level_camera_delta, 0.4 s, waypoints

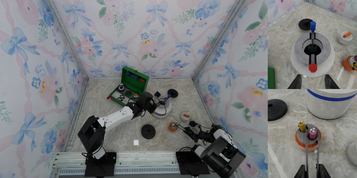R 386 824 263, -61 61 50, 63 -1 77, 24. L 159 695 408, 66 57 49, 60 0 -80, 39. Camera 902, 1 79 61, 100 -1 0

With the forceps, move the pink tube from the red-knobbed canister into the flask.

R496458502495505505499 L365503467486472510501
